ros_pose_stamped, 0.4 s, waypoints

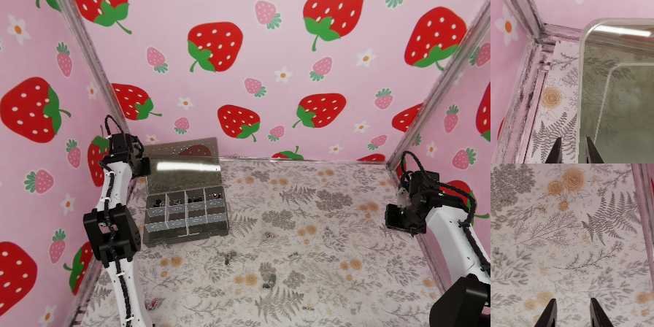R 357 -394 161, 31 -8 -95, -25 -97 0, 31. L 587 474 119, 57 10 -81, 19 -98 1, 22. Camera -55 53 890, 67 2 -75, 3 -100 0
right_pose: {position: {x: 0.3570, y: -0.3939, z: 0.1605}, orientation: {x: 0.979, y: -0.122, z: 0.164, w: 0.023}}
right_gripper: {position: 0.0313}
left_pose: {position: {x: 0.5872, y: 0.4739, z: 0.1187}, orientation: {x: -0.948, y: -0.094, z: -0.305, w: 0.025}}
left_gripper: {position: 0.0218}

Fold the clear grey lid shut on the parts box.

right_gripper: {position: 0.0314}
left_pose: {position: {x: 0.5875, y: 0.4743, z: 0.1207}, orientation: {x: -0.947, y: -0.098, z: -0.305, w: 0.026}}
left_gripper: {position: 0.0072}
